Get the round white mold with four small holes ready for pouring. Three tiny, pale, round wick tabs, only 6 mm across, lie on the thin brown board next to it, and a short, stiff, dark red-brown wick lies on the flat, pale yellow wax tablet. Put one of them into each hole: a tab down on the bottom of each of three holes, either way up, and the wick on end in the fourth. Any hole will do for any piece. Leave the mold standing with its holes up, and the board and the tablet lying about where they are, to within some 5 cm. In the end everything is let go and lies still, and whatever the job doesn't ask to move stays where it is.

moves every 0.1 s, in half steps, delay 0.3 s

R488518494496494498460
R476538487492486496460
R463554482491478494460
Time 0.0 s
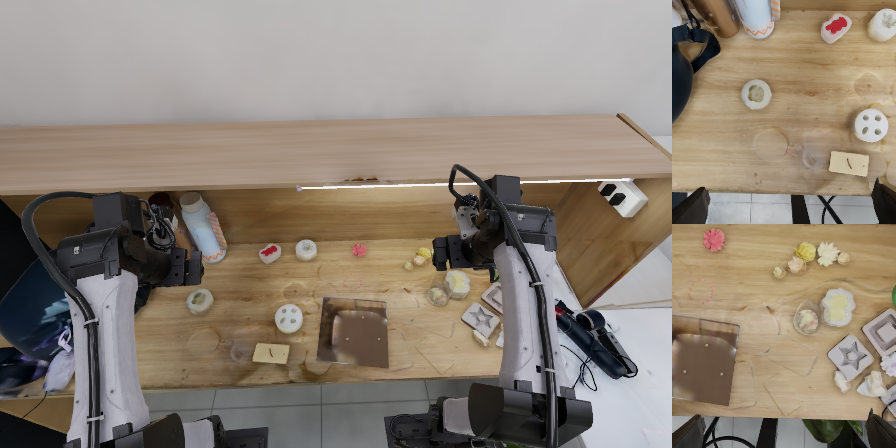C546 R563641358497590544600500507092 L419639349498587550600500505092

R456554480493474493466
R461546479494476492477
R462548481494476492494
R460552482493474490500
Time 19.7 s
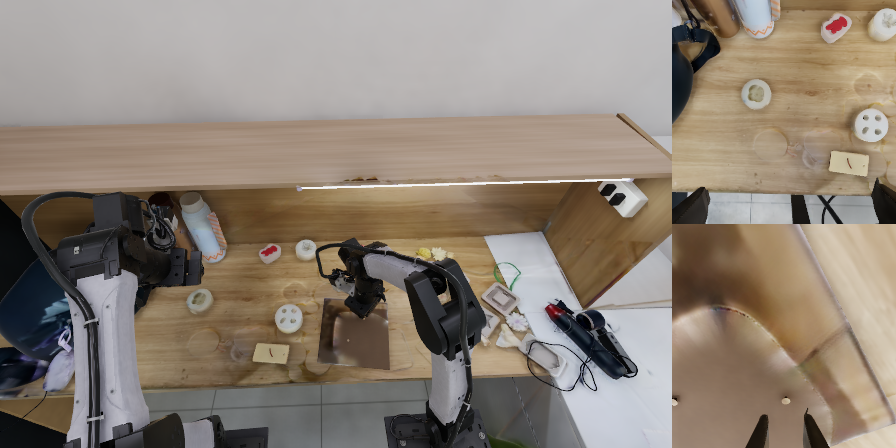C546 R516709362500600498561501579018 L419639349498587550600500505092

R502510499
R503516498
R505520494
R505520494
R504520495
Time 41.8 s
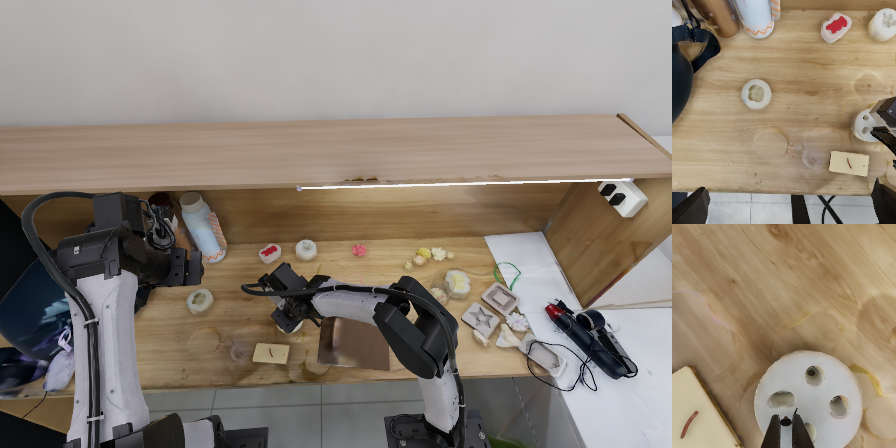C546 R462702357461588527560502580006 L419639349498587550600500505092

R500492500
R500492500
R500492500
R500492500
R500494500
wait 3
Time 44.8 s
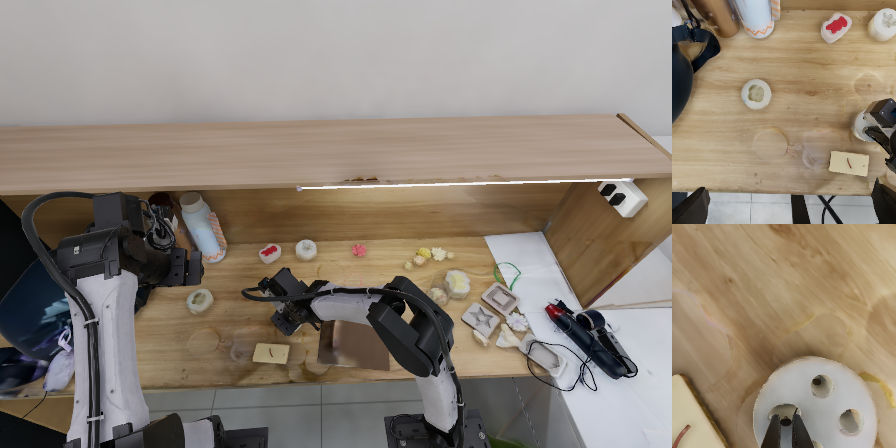C546 R461706357460587528560502580006 L419639349498587550600500505092

R500500500500500500514
R500500500500500500513
R500500500500500500507
hold
hold
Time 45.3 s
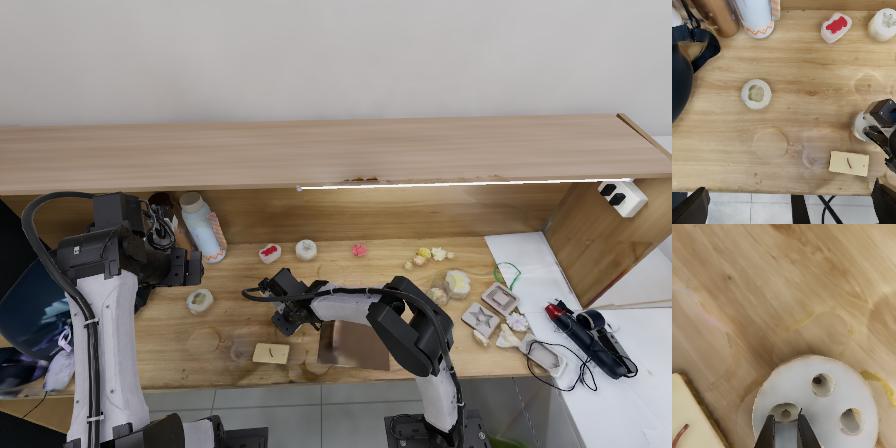C546 R461707357460587528560502580015 L419639349498587550600500505092

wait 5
R500490500501500502500
R500480500503500505500
R498460501506500508500
R498438501508500511500
R496432501504506509500
R493430497499510506500
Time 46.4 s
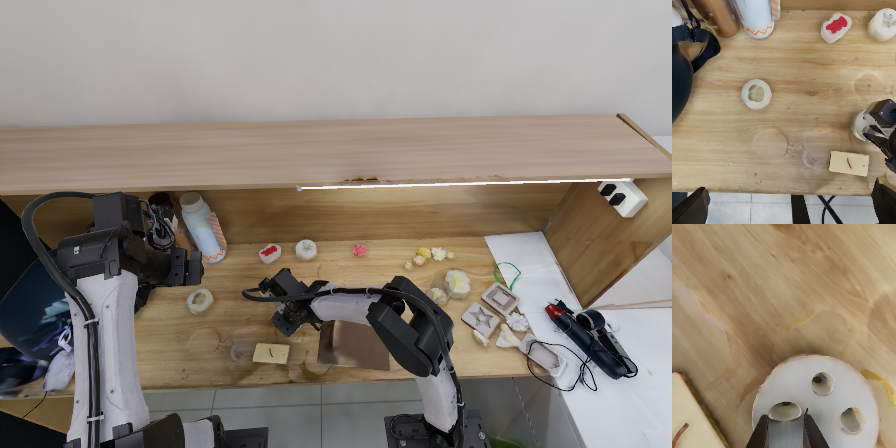C546 R461707356460588528560502580018 L419639349498587550600500505092

R484432494493518500500
R468424496492524499500
R460434492489530498500
R461460486485536493500
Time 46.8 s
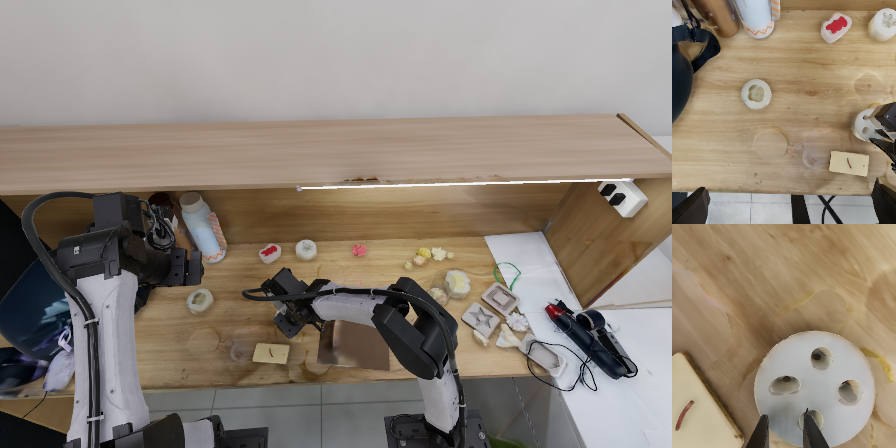C546 R464705354465590525562502578018 L419639349498587550600500505092

R467486482480538490500
R467492482479540488500
R466494483480540490500
R464494484483540490500
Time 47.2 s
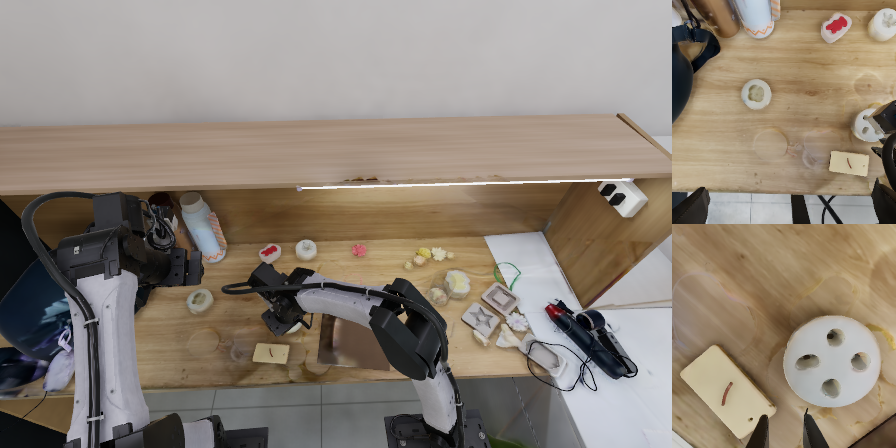C546 R461698349477595519571503570018 L419639349498587550600500505092

R464500481481540491500
R466504480480540490500
R467510482485532496500
R467514484492522503500
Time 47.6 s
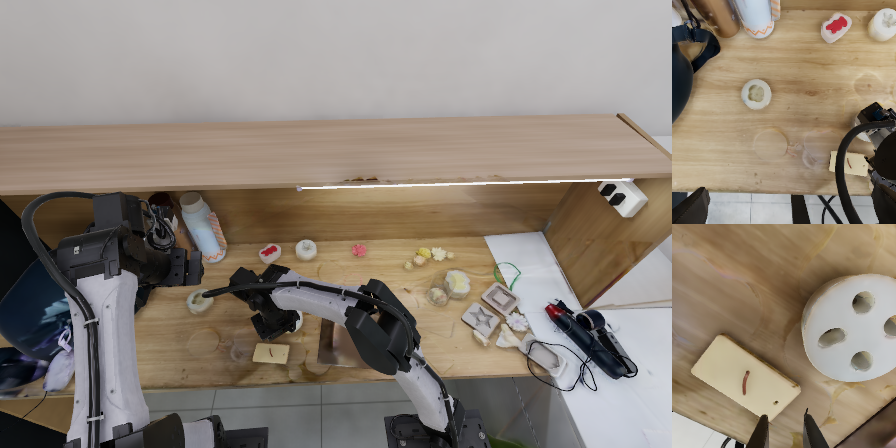C546 R459701344494599509583500556018 L419639349498587550600500505092

R472510485495514506500
R476504487496510508500
R479502491497508507500
R479504491496508505500
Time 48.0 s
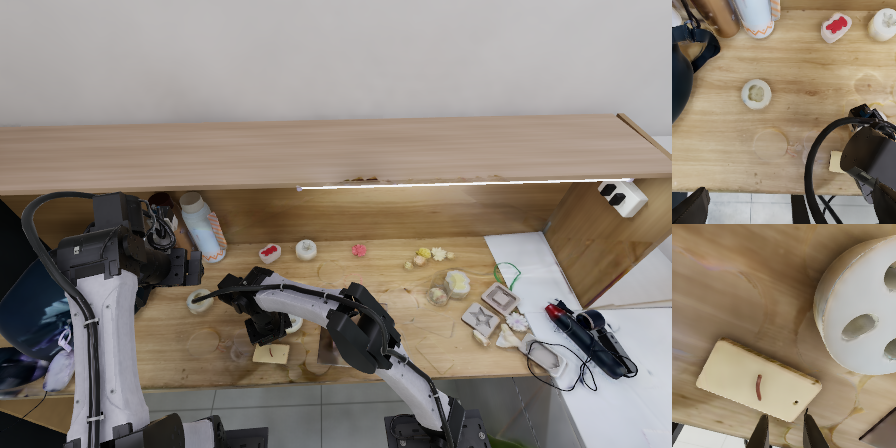C546 R457705341502600502590497544018 L419639349498587550600500505092

R480510490496506505500
R480510490496506505500
R480504492497504507500
R484500494497504507500
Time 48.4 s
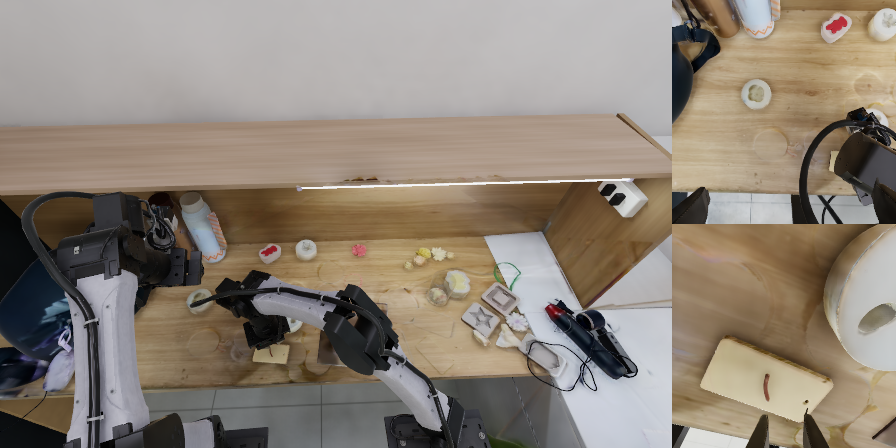C546 R456707340503600501591497542018 L419639349498587550600500505092

R486500498497502507500
R487500499498502504500
R489500498
R489498498
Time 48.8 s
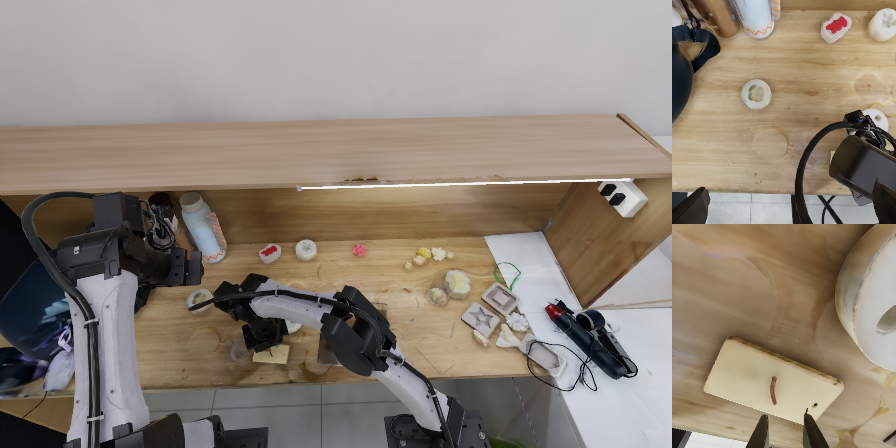C546 R455708339503600500591498540018 L419639349498587550600500505092

R487494499499502506500
R488490501499502506500
R490492503
R491494501
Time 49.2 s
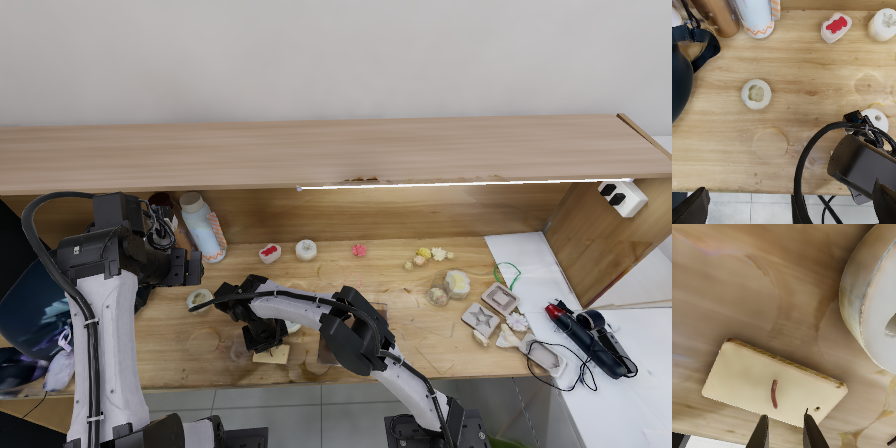C546 R455709338503600499592498540018 L419639349498587550600500505092

R497498502
hold
hold
R494508509501512502500
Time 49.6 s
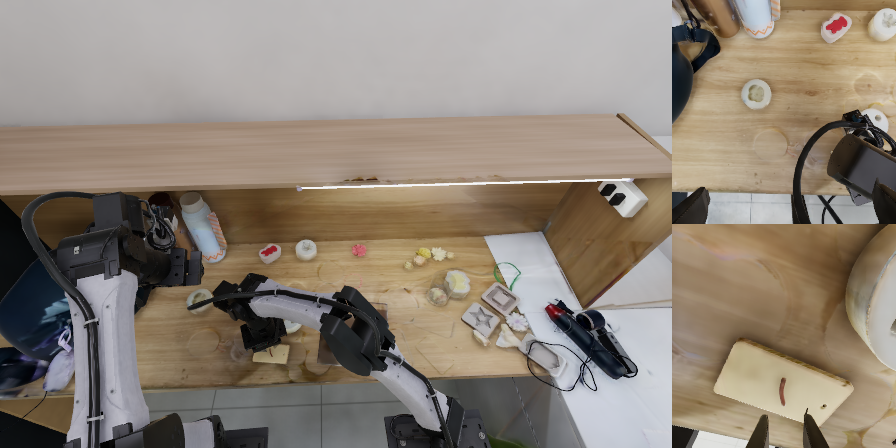C546 R454708338501600499592500539018 L419639349498587550600500505092

R492514516500522500500
R493516515500524500500
R500518510500518497500
R503516508502510499500
R503516508500506500500
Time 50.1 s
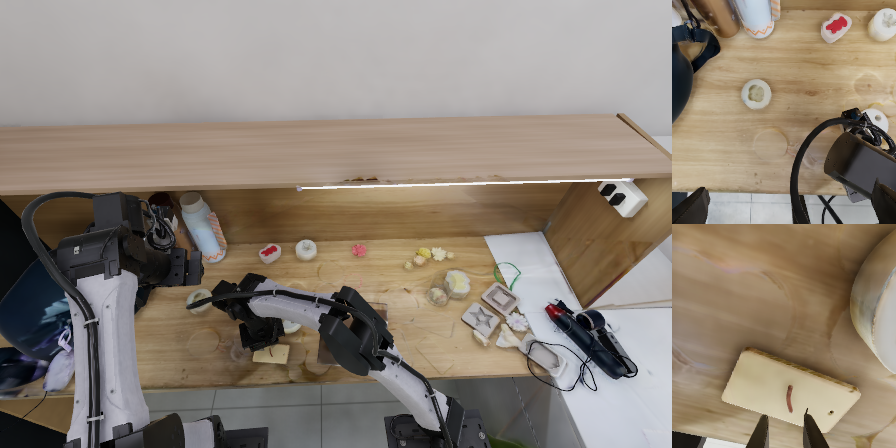C546 R452709339500600499594500535018 L419639349498587550600500505092

R507518507
R512524504
R516524501498502494500
R519526499498502494500
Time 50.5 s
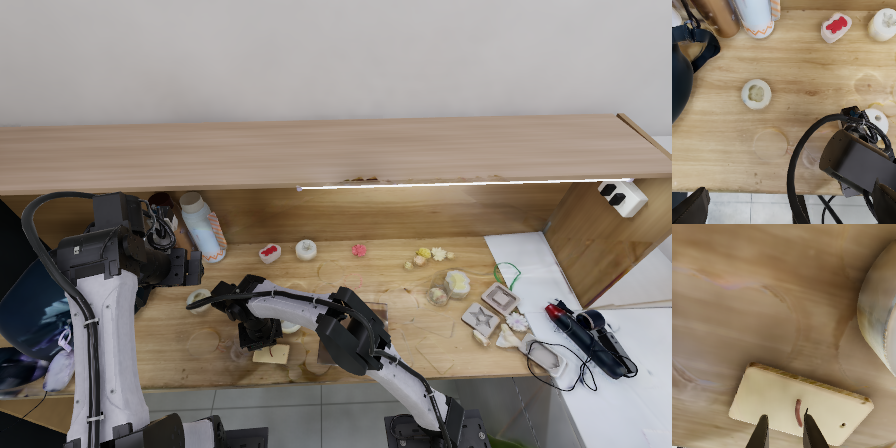C546 R451710340498600500595502530018 L419639349498587550600500505092

R519524499498502494500
R522522497497502492500
R520518498497502492500
R520518498497502492500
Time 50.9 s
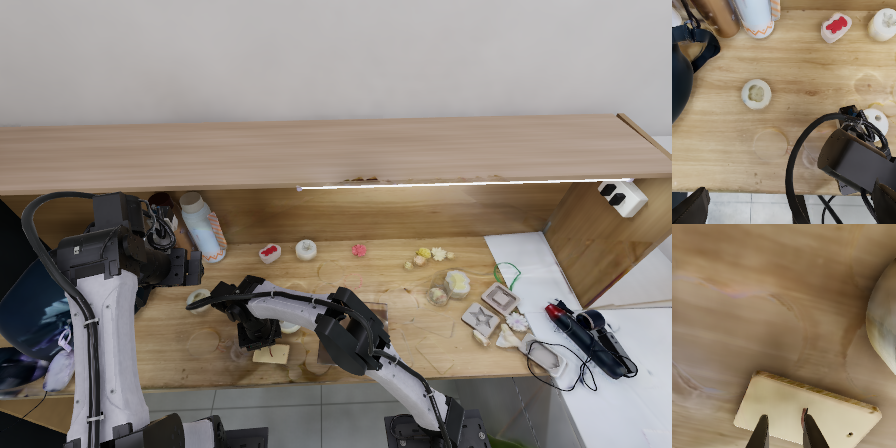C546 R450712341497600501595503530018 L419639349498587550600500505092

R522518499497502492500
R522518499497502492500
R519516499498502494500
R513510501
R507504503
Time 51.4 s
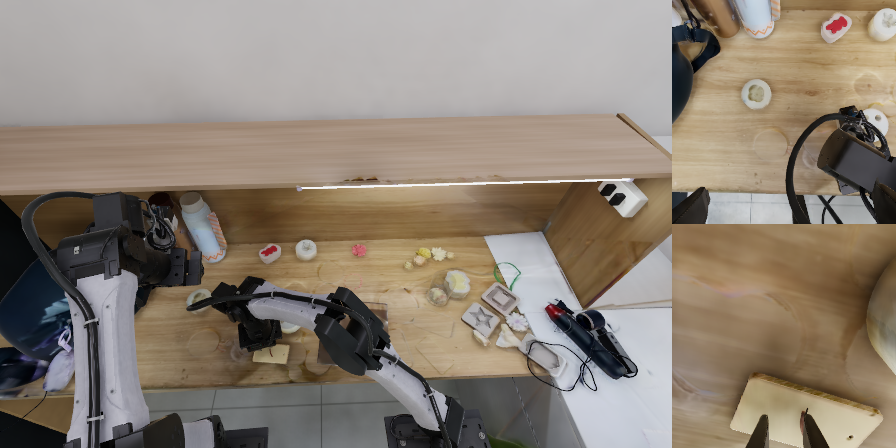C546 R450712340498600500596502529018 L419639349498587550600500505092

R502500503
R502500503
R501498502
hold
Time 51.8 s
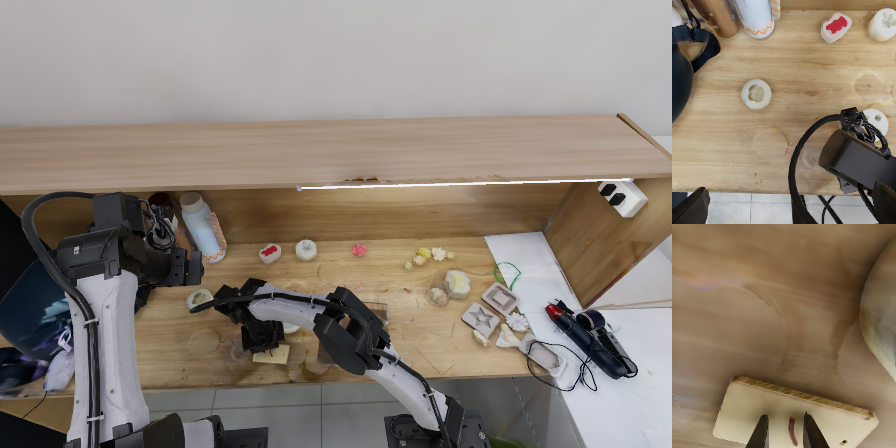C546 R452714340500600499596500529018 L419639349498587550600500505092

hold
hold
hold
R501498502500500500488
R500498500500500500488
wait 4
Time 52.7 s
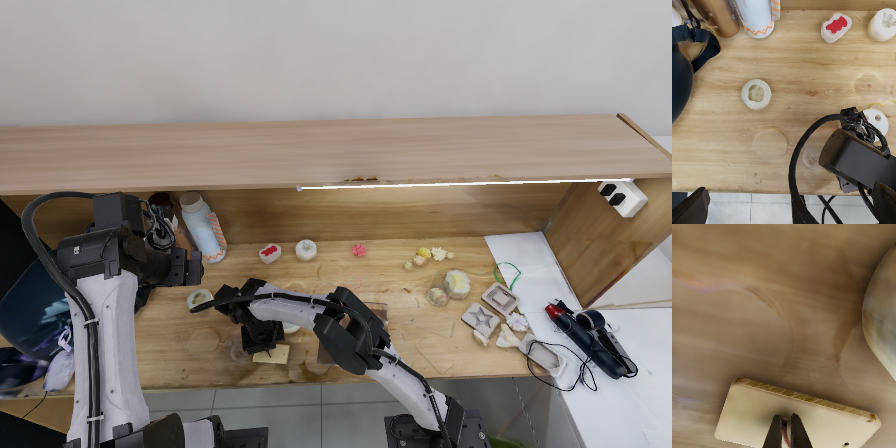C546 R452714340500600499596501529004 L419639349498587550600500505092

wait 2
R500492503502500499496
R498488504
R497474502
R489462505502500503508
R480458510508496511500
R475458510516494518500
R483452510522488524500
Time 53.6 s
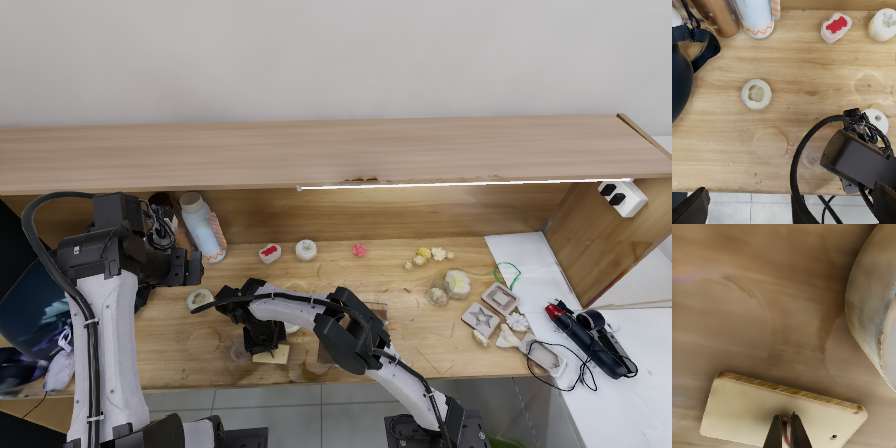C546 R454714339504600498596497529004 L419639349498587550600500505092

R492440506527484527500
R494426509534480530500
R497424510536478531500
R501432509538476529500
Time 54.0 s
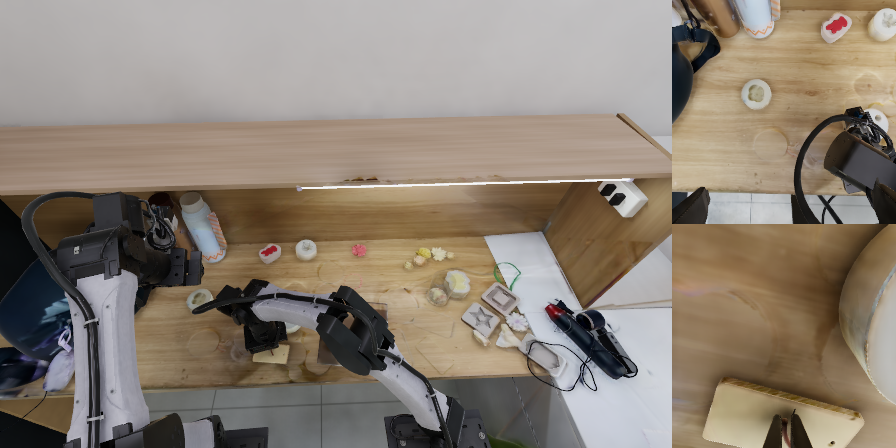C546 R454713341498600505596500529004 L419639349498587550600500505092

R507440510539474527500
R510446510537474525500
R511446512539474524500
R513448515540474525500
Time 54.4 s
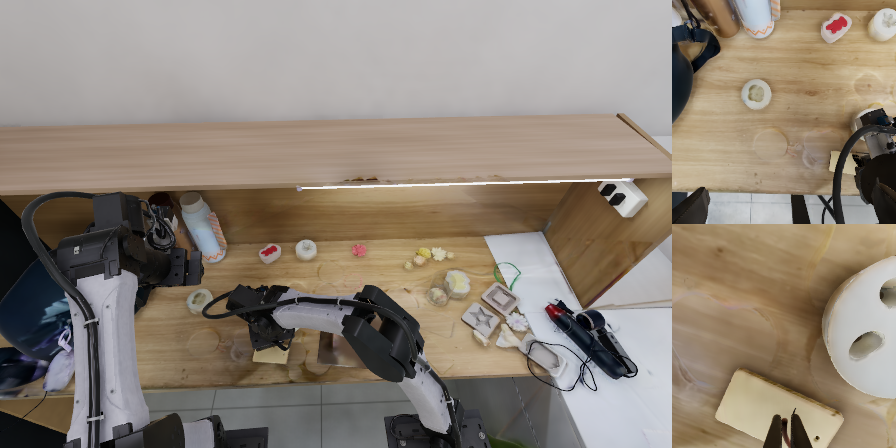C546 R455706344481595522592510537004 L419639349498587550600500505092

R516450518540474525500
R518456519539474524500
R521460522538476522500
R522464521539476521500
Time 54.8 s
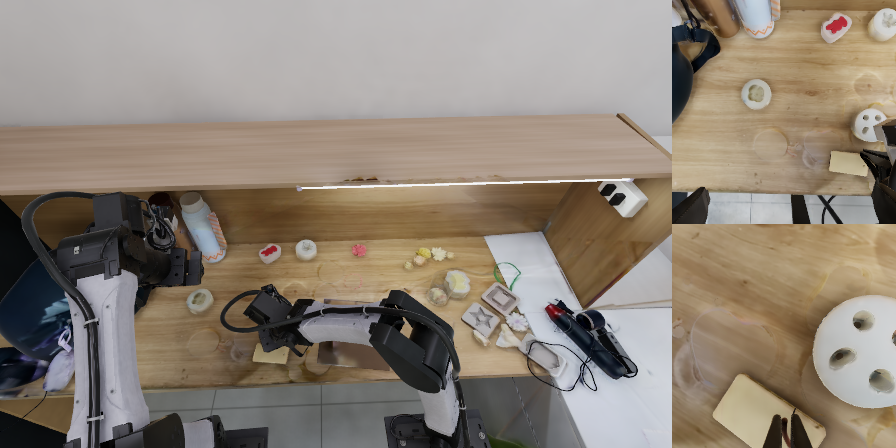C546 R457702346463585538586516548004 L419639349498587550600500505092

R521466519539476521500
R520470518539474521500
R517476517538474522500
R506480505525476511500
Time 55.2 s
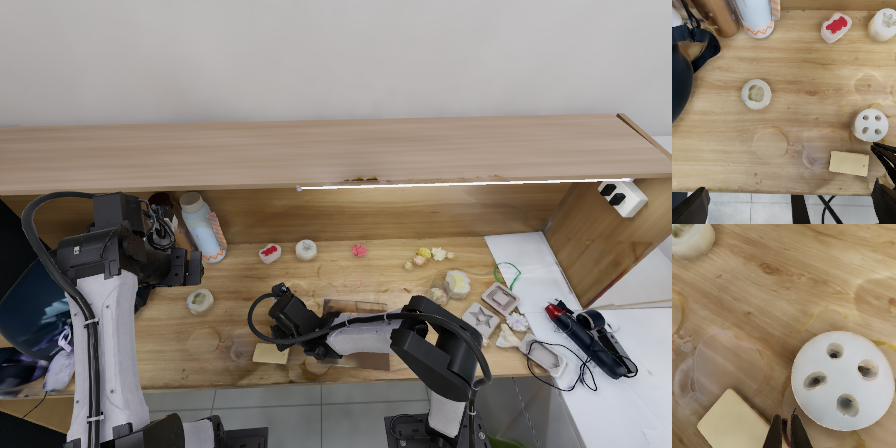C546 R461699350448569550579517559004 L419639349498587550600500505092

R502486499521476509500
R493480500525476514500
R497488502523476515500
R497506495513480505500
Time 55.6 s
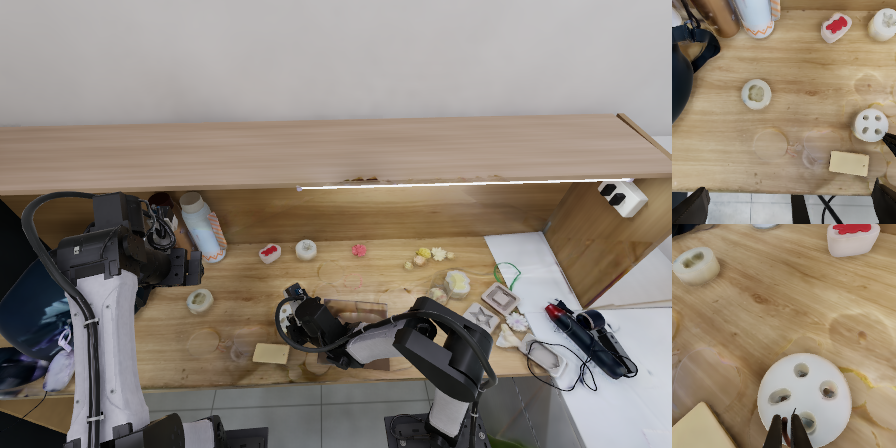C546 R466698355439553558574514566004 L419639349498587550600500505092

R493516490511480502500
R490510493516480508500
R492512496519480509500
R494522495516480506500
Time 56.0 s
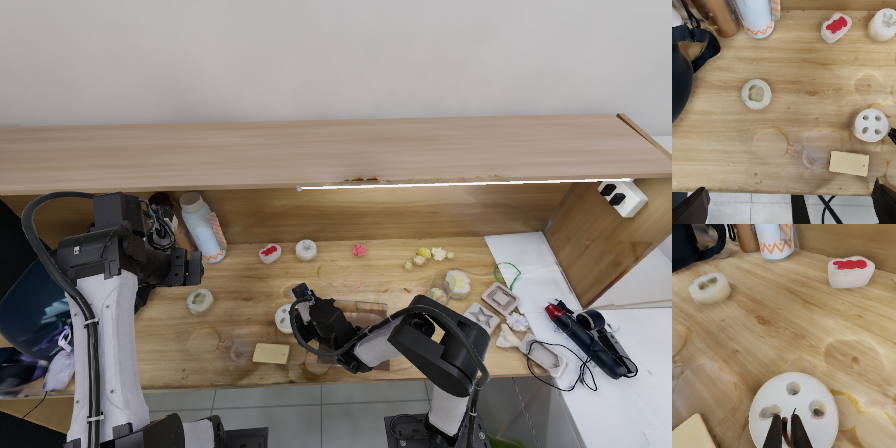C546 R468696357431541560569512571004 L419639349498587550600500505092

R490516490511482502500
R488508486504484499500
R486498488503486500500
R486494490504488502500
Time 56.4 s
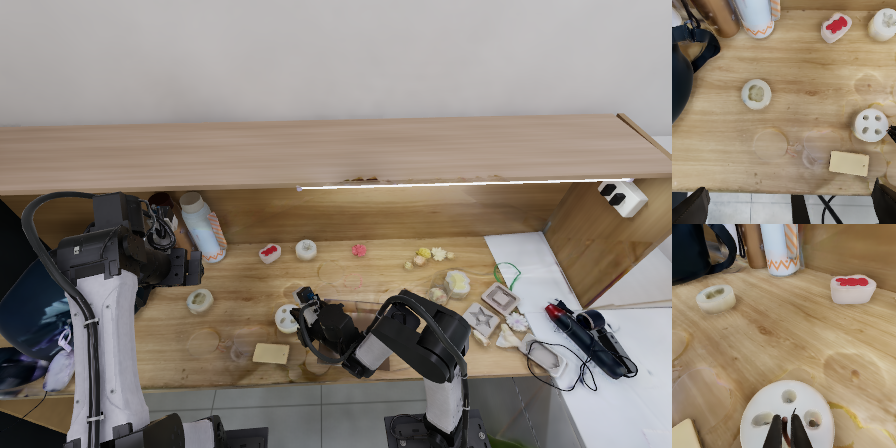C546 R468697358427531560566510575004 L419639349498587550600500505092

R487494492504490502500
R489496491503490500500
R490498493502492499500
R491498494503494500500
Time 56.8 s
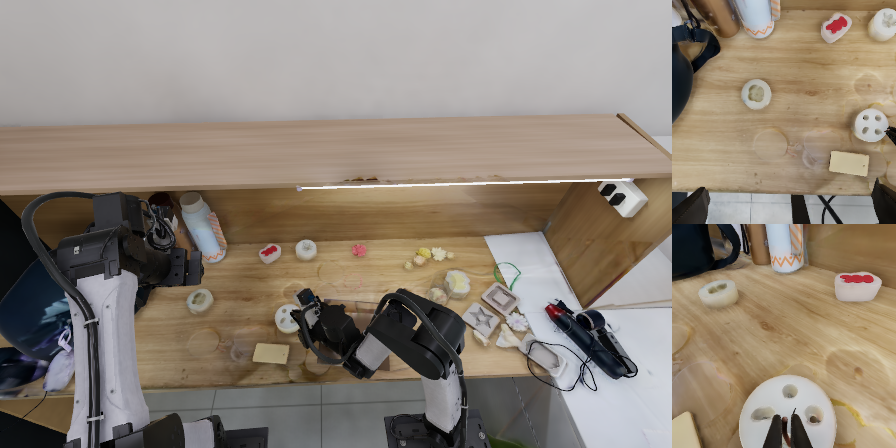C546 R468698357425531559564509576004 L419639349498587550600500505092

R493498497
R496498501
R497496500
R498494501
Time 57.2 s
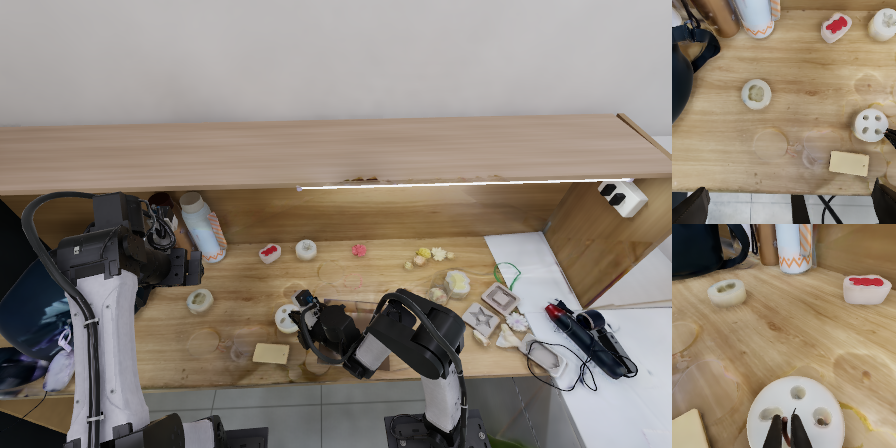C546 R467698356423531556561508579004 L419639349498587550600500505092

R498494501
R498496501
R498496501
R500496503
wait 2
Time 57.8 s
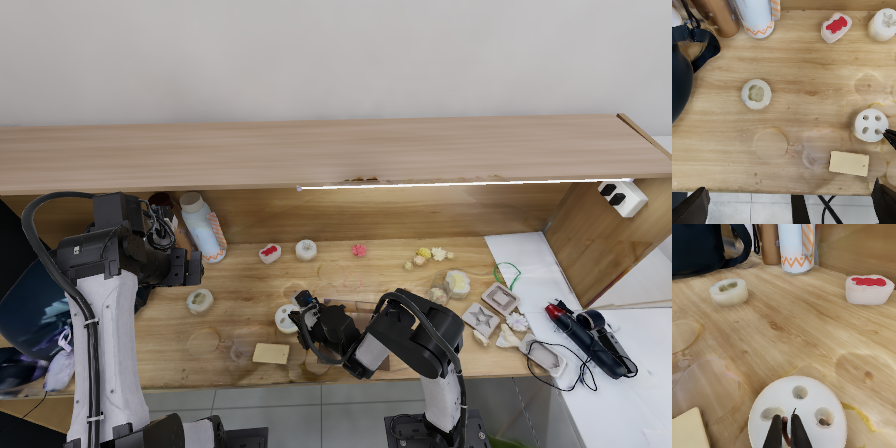C546 R467698356423530556561508579004 L419639349498587550600500505092

R498506504
R497514507
R499518506
R499520506
R499514506
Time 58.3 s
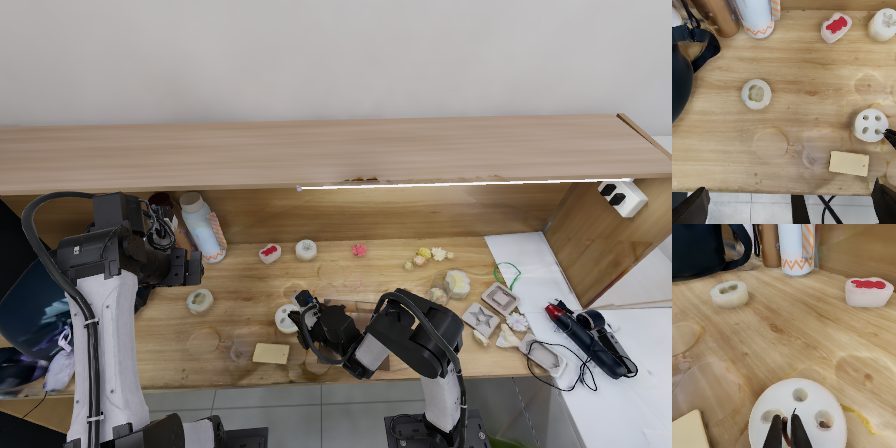C546 R467698356423529556561508579004 L419639349498587550600500505092

R499516506
R500516503
R501514502
R501512502
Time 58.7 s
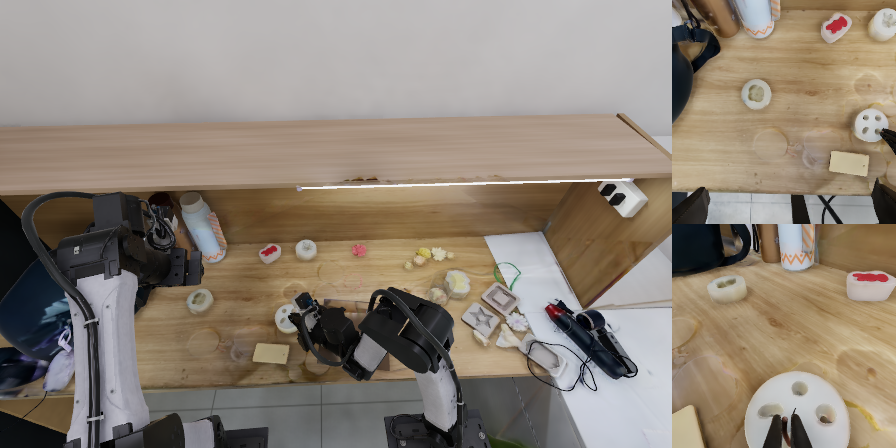C546 R467701356423530556561508579004 L419639349498587550600500505092

R503514500
R503512500
R503510500
R503506500
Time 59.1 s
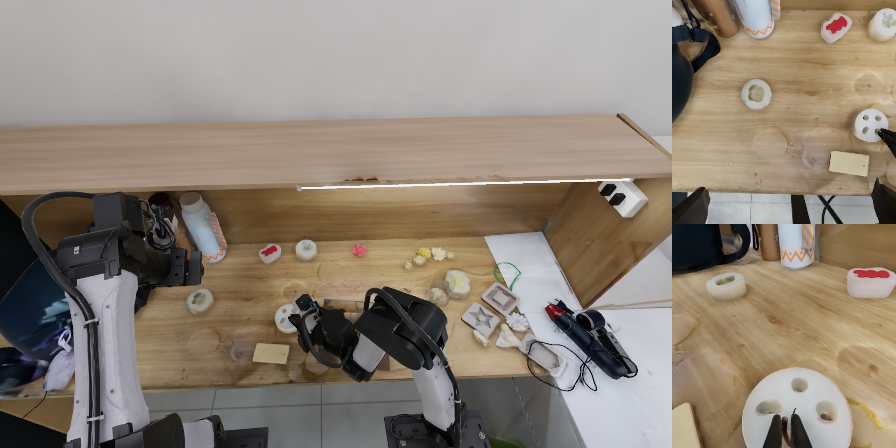C546 R467703356423529556561508579004 L419639349498587550600500505092

R503506500
R503504500
R503504500
hold
hold
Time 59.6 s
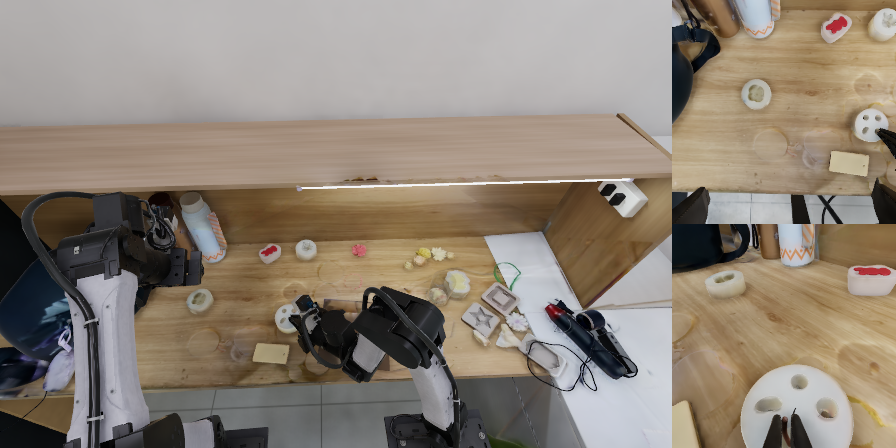C546 R467704356423530556561508579004 L419639349498587550600500505092

hold
hold
R502502499499500498521
R502502499499500498521
R502500499500500500511
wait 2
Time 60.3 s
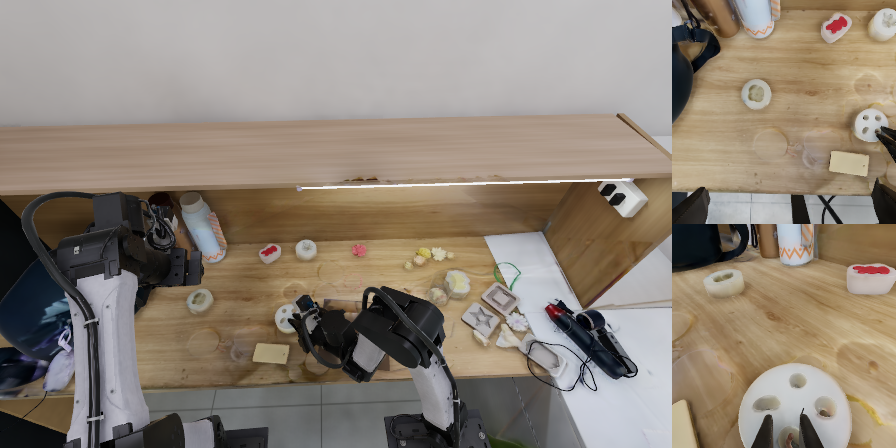C546 R467704357423530556561508579019 L419639349498587550600500505092

hold
R502490499501500502500
R500480500503500505500
R500462500503500505500
R500444500
R498440501500500500500
R497444502498500494500
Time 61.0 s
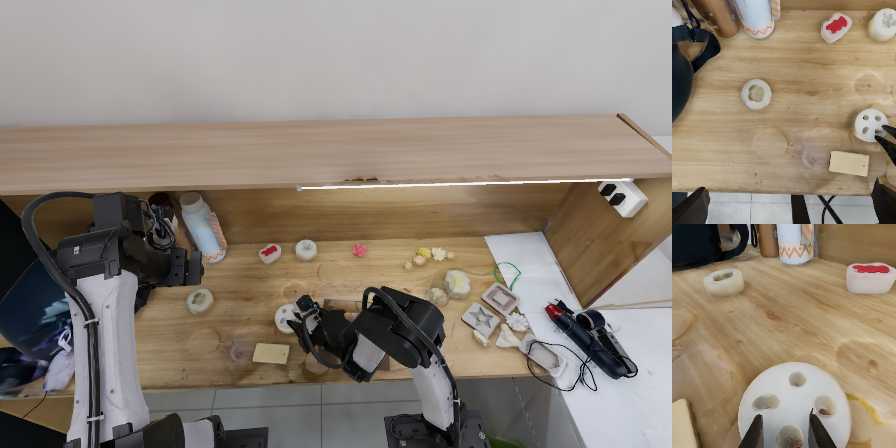C546 R467704356423530556561508579024 L419639349498587550600500505092

R495452503494498485500
R488440511494498482500
R481420518498498484500
R478414521500498486500
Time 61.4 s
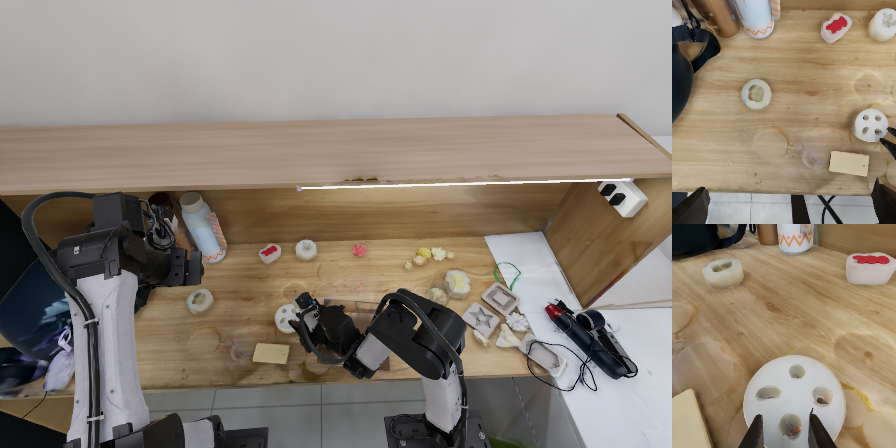C546 R469703355426541554561508578024 L419639349498587550600500505092

R480420519498498484500
R480424519497498482500
R480426524498498480500
R480424527499498481500
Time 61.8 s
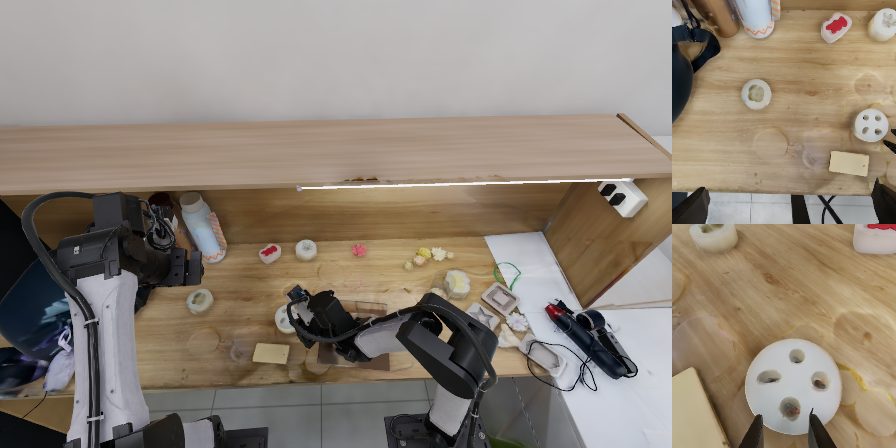C546 R470701354435560547561506579024 L419639349498587550600500505092

R480430527506498491500
R482444523510500500500
R489464515510500503500
R492472513508502504500
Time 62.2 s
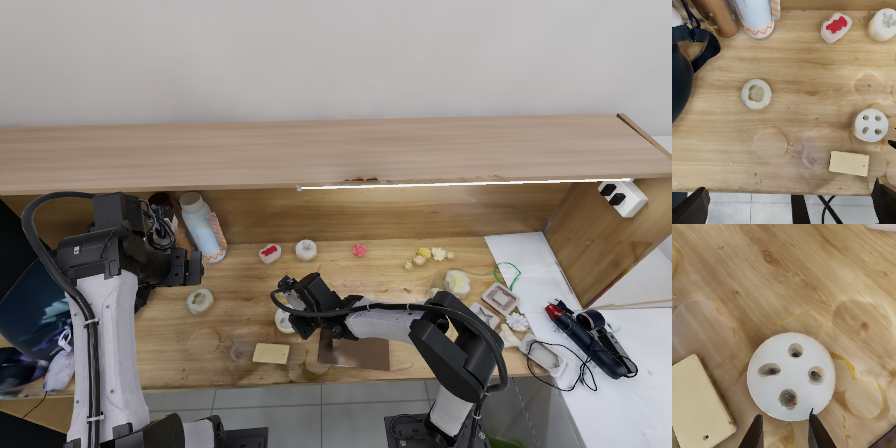C546 R469696355445574539560503580024 L419639349498587550600500505092

R492470513508502504500
R491472511508502504500
R491472511508502504500
R491476509505502504500
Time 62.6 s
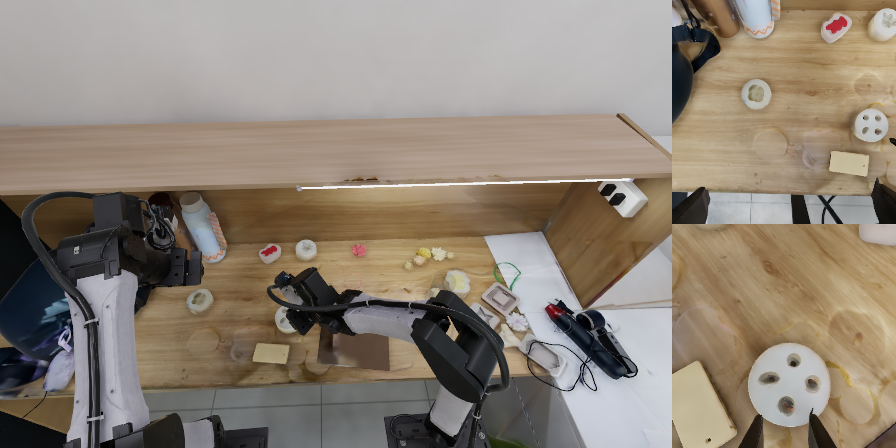C546 R468694356445574539560502580024 L419639349498587550600500505092

R496482505
R497488502
R499492498
R499494498
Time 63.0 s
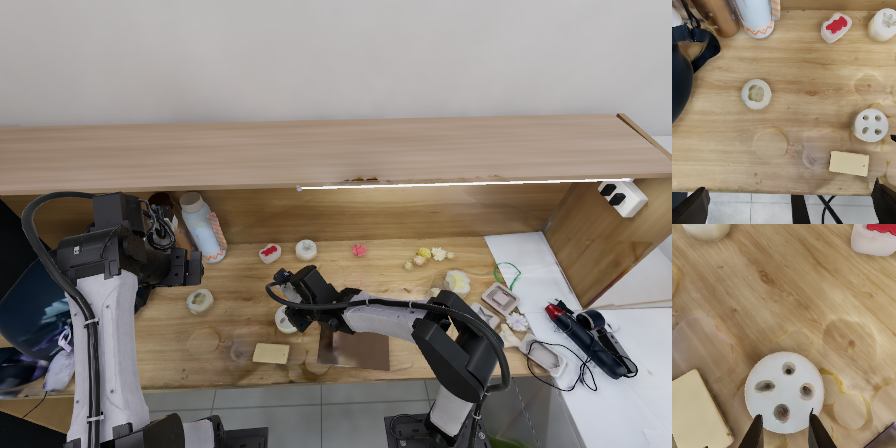C546 R467692358445572542561500580024 L419639349498587550600500505092

R500496500
hold
hold
hold
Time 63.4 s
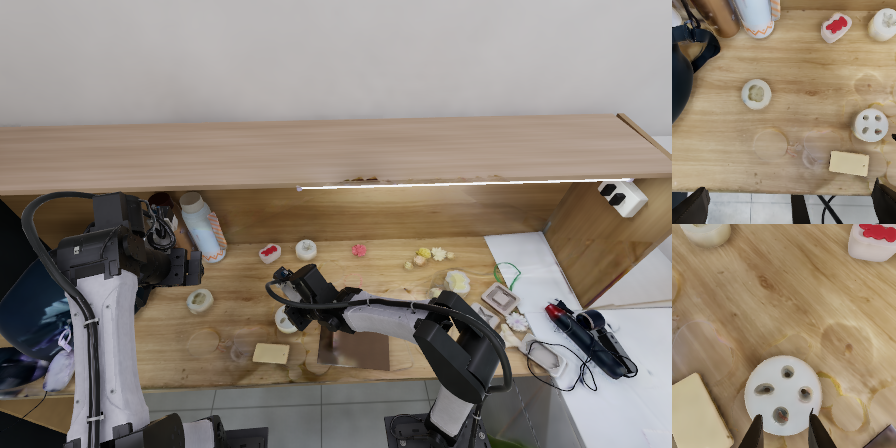C546 R467691358445572542561500579024 L419639349498587550600500505092

hold
hold
hold
hold
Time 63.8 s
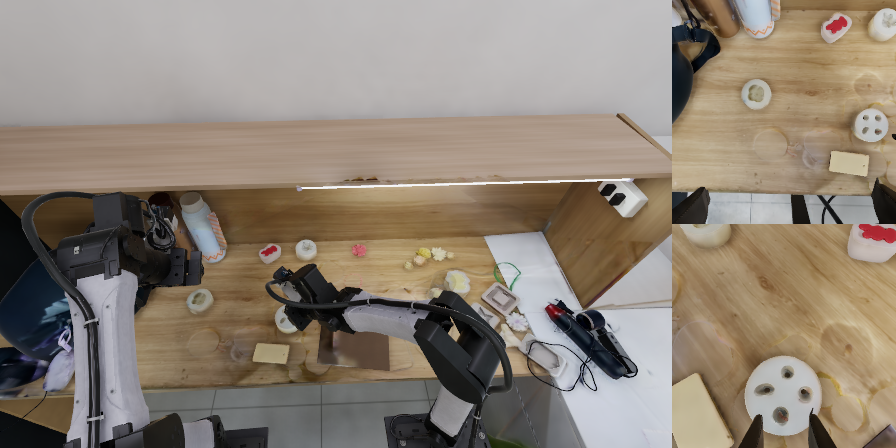C546 R467691358445572542561500579024 L419639349498587550600500505092

hold
hold
hold
hold
